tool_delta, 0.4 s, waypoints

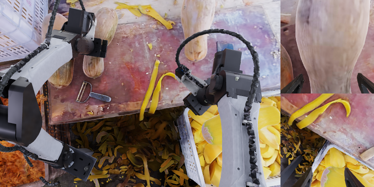R 181 612 148, -13 98 14, 75 1 67, 55. L -180 680 376, 7 90 44, 99 0 -16, 93. Camera 1078, 1 96 26, 100 -1 0

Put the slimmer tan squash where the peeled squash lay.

R501501501500500500501 L492500534500498500501
